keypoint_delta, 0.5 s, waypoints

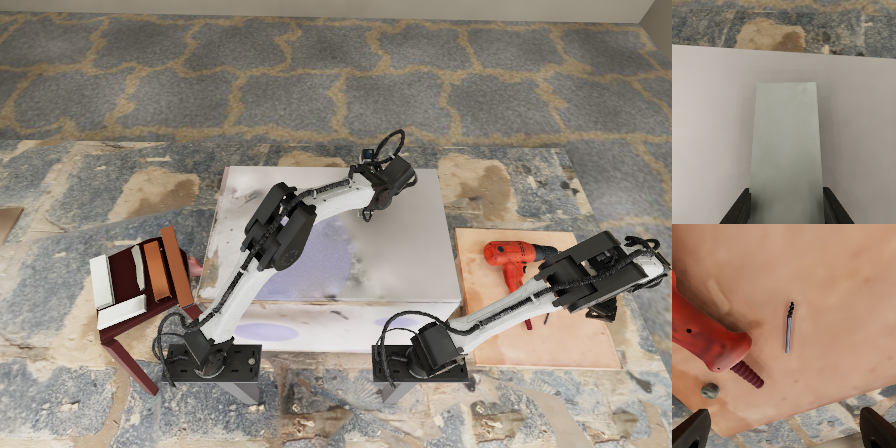R 628 904 347, -7 100 3, 85 7 -53, 93. L 86 801 625, -12 75 65, 99 6 12, 40. Camera 1007, 1 84 55, 100 -2 0

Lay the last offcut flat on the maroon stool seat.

R500500500496499503504500498 L452475491463492503543499511
